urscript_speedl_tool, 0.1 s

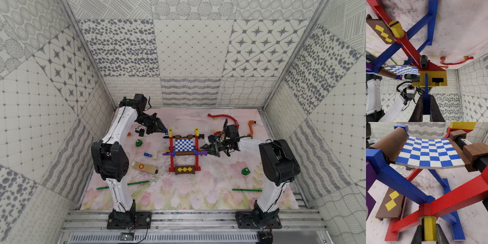R 112 783 442, -94 34 -4, -6 -5 100, 18. L -95 660 489, 70 71 3, -5 1 100, 10. Camera 881, 0 77 64, 100 0 0

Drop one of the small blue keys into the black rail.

speedl(in_tool([0.000, 0.000, 0.000, 0.00, 0.00, 0.00]), a=5) # right
rq_move(255) # right
speedl(in_tool([0.000, 0.000, 0.000, -0.01, -0.02, 0.03]), a=5) # left
rq_move(255) # left
